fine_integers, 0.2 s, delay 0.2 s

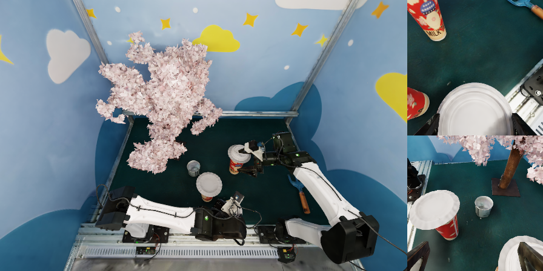R 244 -112 263, 17 89 -42, 98 -18 1, 91. L 68 -68 163, 54 -49 -69, -66 -75 2, 71. Camera -132 56 888, 64 -1 -77, 0 -100 1
24388,-11226,26261,-16775,-14093,-10848,9107,6801,-6802,16346,24760,-9159,10573,7137

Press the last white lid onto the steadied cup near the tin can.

20547,-9774,24022,-15795,-14083,-10763,9152,5412,-4721,21099,24021,-11002,9814,6566
